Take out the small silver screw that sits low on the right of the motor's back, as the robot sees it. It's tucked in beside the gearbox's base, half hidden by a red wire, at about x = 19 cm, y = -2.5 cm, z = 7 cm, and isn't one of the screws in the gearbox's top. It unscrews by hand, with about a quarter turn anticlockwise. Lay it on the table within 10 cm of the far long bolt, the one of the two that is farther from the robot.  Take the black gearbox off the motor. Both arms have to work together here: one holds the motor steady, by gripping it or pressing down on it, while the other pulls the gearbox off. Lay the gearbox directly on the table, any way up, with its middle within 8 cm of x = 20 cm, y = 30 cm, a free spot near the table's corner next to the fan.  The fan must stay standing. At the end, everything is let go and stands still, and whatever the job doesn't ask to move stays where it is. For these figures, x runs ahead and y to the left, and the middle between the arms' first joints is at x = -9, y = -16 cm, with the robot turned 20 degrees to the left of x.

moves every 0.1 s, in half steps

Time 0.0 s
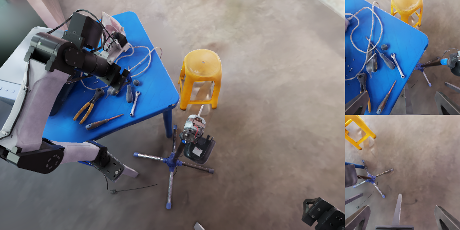C567 R599629235528589536579500439092 L456628342528588539581500441092

L514506484506510503460
L529512469513518507460
L545518449523528509460
L546508443533532508462
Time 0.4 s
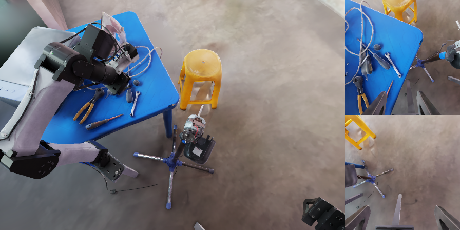C567 R599629235528589536579500439092 L462633335529589536572505430034

L546502445539532508472
L545500453541528508491
L548504458541528508500
L548506460541526508500
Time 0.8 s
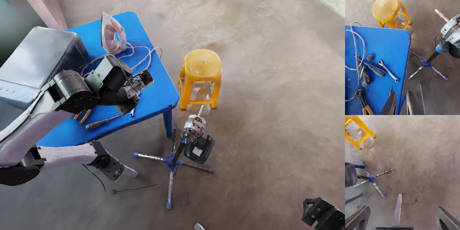C567 R599629235528589536579500439092 L472637323533584542551521417016

L546504463541524506500
L548502460541524506500
L548500462541522504500
L548500462540522502500
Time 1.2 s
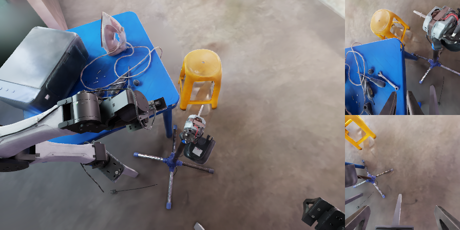C567 R599629235528589536579500439092 L481641312538579548530539413016

L548500462538522502500
L550502462538524502500
L554506462539524504500
L556514462539526506500
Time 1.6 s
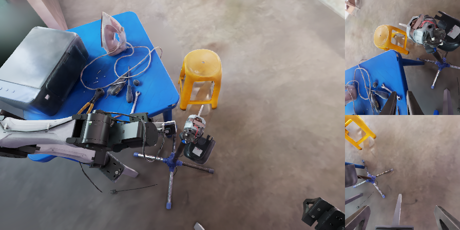C567 R599629235528589536579500439092 L489645302544573552511553416016

L558518463539528506500
L561518465539530506500
L561520467539526510500
L563520467540524512500
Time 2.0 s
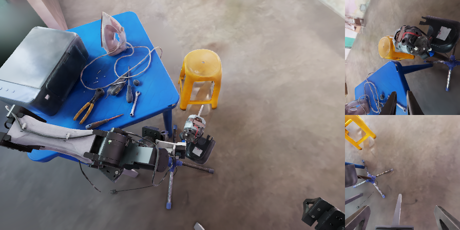C567 R599629235528589536579500439092 L498651294549568555493566425016

L559524471544514517500
L556526476547508521500
L554526480547502525500
L556516482547500521500
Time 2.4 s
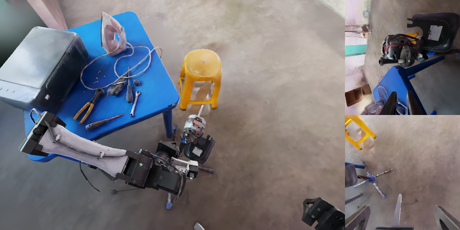C567 R599629235528589536579500439092 L507661287543564564475576440016

L553510484549500521500
L547516487549500523500
L543522489549500527500
L541524489551500527500
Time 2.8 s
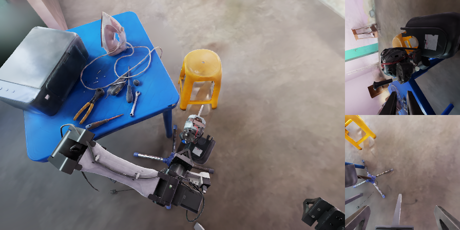C567 R599629235528589536579500439092 L517668282537556575463582457016

L538524494551500528500
L536522496552500530500
L529518511552500532500
L525516523550498533500
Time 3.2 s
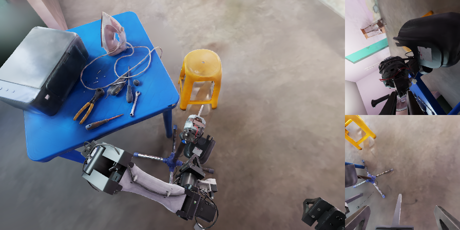C567 R599629235528589536579500439092 L524677280530545584451583473016

L513510541544494533500
L508506549538492532500
L500498556531488529500
L498492553527490523500
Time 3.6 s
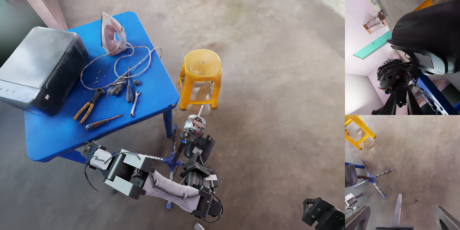C567 R599629235528589536579500439092 L527682284521538590442579480016

L495488543525492521500
L492488537522496520500
L494488533520496520500
L494488535518496518500
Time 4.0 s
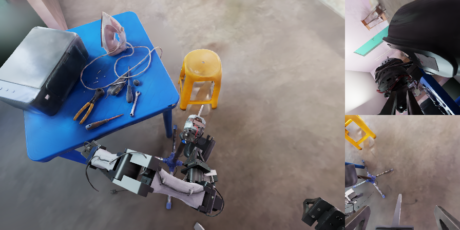C567 R599629235528589536579500439092 L527683288516535592439577481016

L496488533518498518500
L496490533518498518500
L495490531518498518500
L495488525516500516500
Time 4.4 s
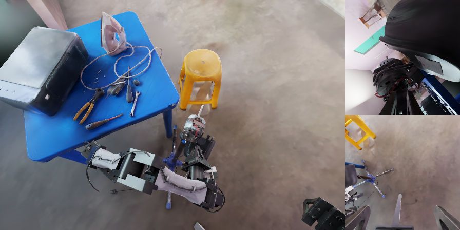C567 R599629235528589536579500439092 L527684291513534593437576481016

L494486521516500514500
L496482517514502515500
L496484515514502515500
L496484515513502513500
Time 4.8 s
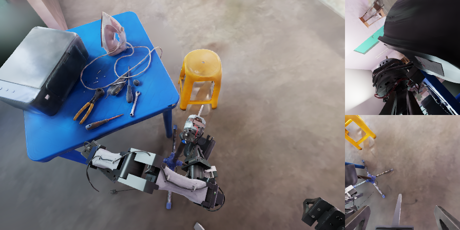C567 R599629235528589536579500439092 L527684291513533594437576482016

L496484515513502513500
L495486513511500513500
L495490511509500511500
L495492507507500507500
